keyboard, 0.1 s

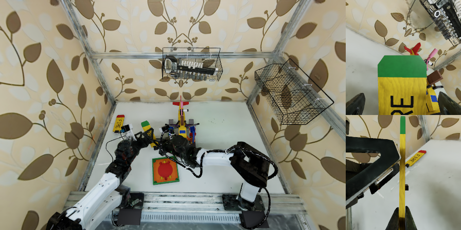R -110 685 388, -83 23 51, 56 40 72, 6. L -162 650 424, 35 16 92, 75 -64 -18, 91. Camera 871, -2 77 64, 100 2 0

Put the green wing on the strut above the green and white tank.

R> r1 s1 q1 x6 L> a2 s5
